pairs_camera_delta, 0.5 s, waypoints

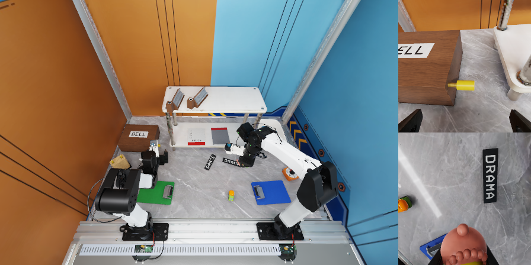R 226 154 832, -7 58 81, 42 -72 55, 36. L -244 107 937, -9 -46 88, 99 2 11, 96. Camera 863, 1 -65 -76

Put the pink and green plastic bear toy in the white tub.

R: position x=+157 y=-61 z=+29 rotation rx=+5.8 ry=+17.5 rz=+30.6 grip=-36 | L: position x=+0 y=+0 z=+0
